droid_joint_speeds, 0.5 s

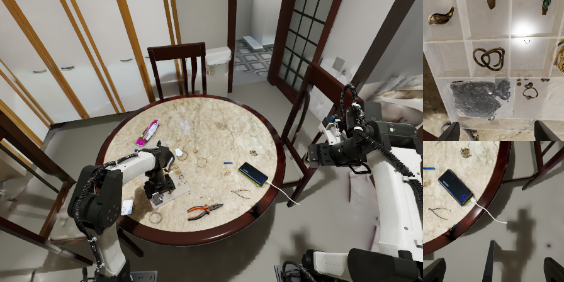R joints -13 76 97 -85 -7 -11, 269 -351 310, 46 2 -89, 0 -100 -2, 94. L joints -16 110 74 -59 -2 -43, 312 224 37, -8 5 -100, 44 -89 -8, 70. Camera -96 6 799, 69 -1 -72, -4 -100 -2

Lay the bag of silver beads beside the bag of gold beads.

[0.00, 0.00, 0.00, 0.00, 0.00, 0.00, 0.00, 0.00, 0.01, 0.01, -0.01, 0.00, 0.00, 0.25]
